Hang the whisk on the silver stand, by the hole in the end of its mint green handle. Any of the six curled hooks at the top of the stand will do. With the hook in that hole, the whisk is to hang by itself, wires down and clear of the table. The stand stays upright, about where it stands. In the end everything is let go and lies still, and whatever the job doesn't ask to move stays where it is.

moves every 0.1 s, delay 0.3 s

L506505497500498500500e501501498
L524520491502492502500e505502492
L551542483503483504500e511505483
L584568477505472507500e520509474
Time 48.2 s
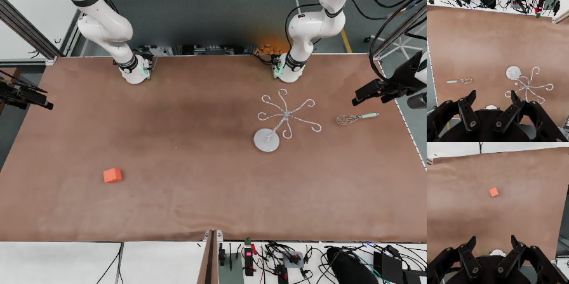C570 R352620324503599511400503503090e358568434 L617614327499600506400499491089e622567438

L613594479506461510500e530513467
L587574486505469509500e525511473
L600586497505463509500e533514473
L613596513506456509500e541517476
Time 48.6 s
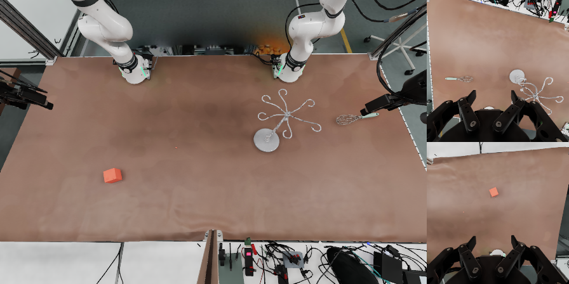C570 R352620324503599511400503503090e358568434 L638630323494599509405497470089e627569434

L585572514504465507500e531512485
L604588533504458509500e542516486
L614600553505451509500e550520490
L585575543504461507500e538515495
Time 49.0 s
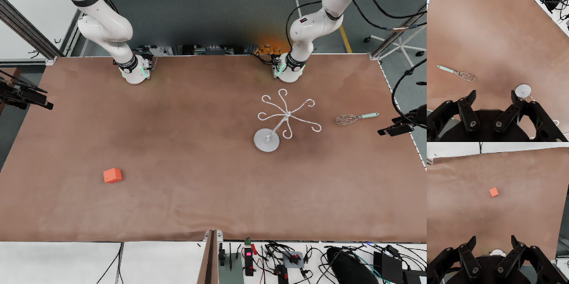C570 R352620324503599511400503503090e358568434 L673658325482598511423493436089e638573426

L591587564505457508500e546519499
L587590577505454507500e549521504
L561566558504464505500e535515505
L558569571504463505500e537517509
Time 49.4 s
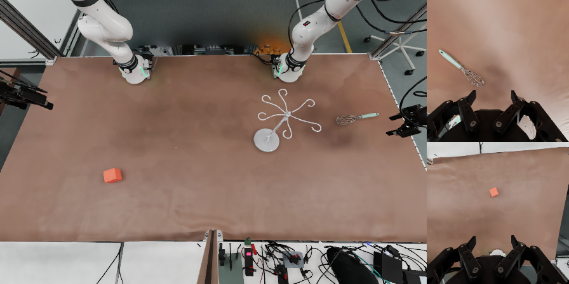C570 R352620324503599511400503503090e358568434 L705685341471595507456493410089e652579423

L549564572505464505500e535516511
L541558570505466504500e531515513
L529544556503474503500e523511511
L514524530502483502500e512506507
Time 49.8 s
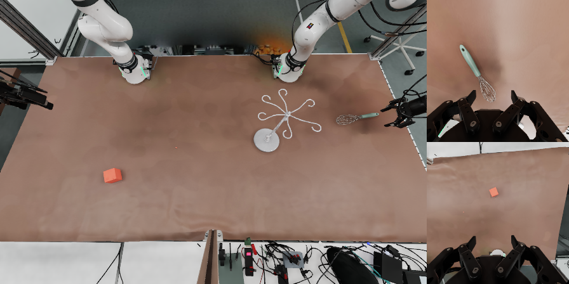C570 R352620324503599511400503503090e358568434 L726708365465593499494497400089e664585425

L503508507501491500500
L498498494500495499500
L497495491499497499500
L497495493499497499500
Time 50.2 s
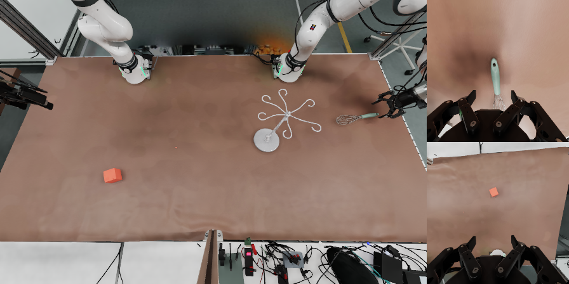C570 R352620324503599511400503503090e358568434 L734721381462592495514501401089e671588428

L497495495499497499500
L498495497
L497495499
L497496501
